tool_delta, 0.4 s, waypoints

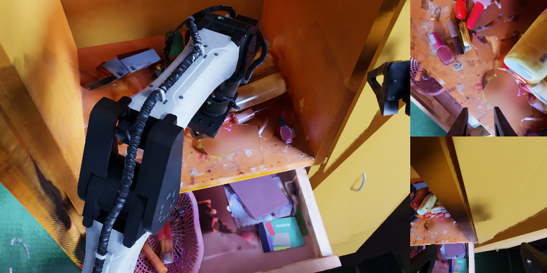R 280 402 390, -17 56 81, 98 3 19, 94. L -9 609 447, -22 97 12, 45 -1 89, 30. Camera 705, 0 82 57, 100 0 0

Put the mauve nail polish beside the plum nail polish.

R500500500500500500500 L573424512527534454499
